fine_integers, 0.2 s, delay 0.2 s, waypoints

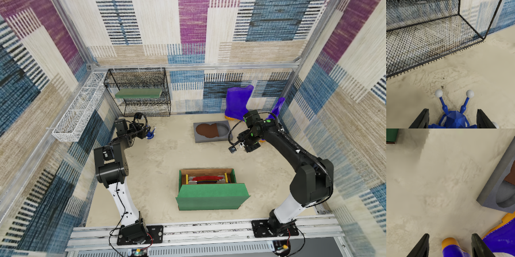R 361 -213 149, 27 10 -96, 85 44 29, 45. L 565 340 98, 78 -45 -42, -50 -86 -1, 50. Camera -104 67 878, 63 -2 -77, -4 -100 -1
36082,-21257,14918,15398,25100,3432,4544,56482,33972,9782,23563,-6416,15012,5040

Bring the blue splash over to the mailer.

35991,-21567,15111,15492,25078,3183,4623,56337,33773,9606,23517,-6486,14915,5007
